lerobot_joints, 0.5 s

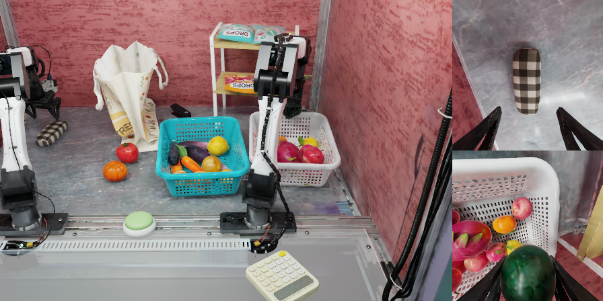R joints -21 108 99 -65 -6 -98, 400 -435 159, 28 -2 -96, 94 -19 28, 64. L joints 15 132 120 -67 6 24, 484 411 95, 22 -5 -98, -18 -98 1, 84. Camera -861 -207 761, 86 -1 -52, -1 -100 0
{"right_j1.pos": -20.7, "right_j2.pos": 108.4, "right_j3.pos": 98.8, "right_j4.pos": -64.6, "right_j5.pos": -6.1, "right_j6.pos": -98.3, "right_grip.pos": 67, "left_j1.pos": 15.2, "left_j2.pos": 131.5, "left_j3.pos": 120.1, "left_j4.pos": -66.8, "left_j5.pos": 5.5, "left_j6.pos": 24.4, "left_grip.pos": 88}

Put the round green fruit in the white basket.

{"right_j1.pos": -24.1, "right_j2.pos": 115.3, "right_j3.pos": 93.6, "right_j4.pos": -52.6, "right_j5.pos": -8.5, "right_j6.pos": -108.0, "right_grip.pos": 61, "left_j1.pos": 15.2, "left_j2.pos": 131.5, "left_j3.pos": 120.1, "left_j4.pos": -66.8, "left_j5.pos": 5.5, "left_j6.pos": 24.4, "left_grip.pos": 88}
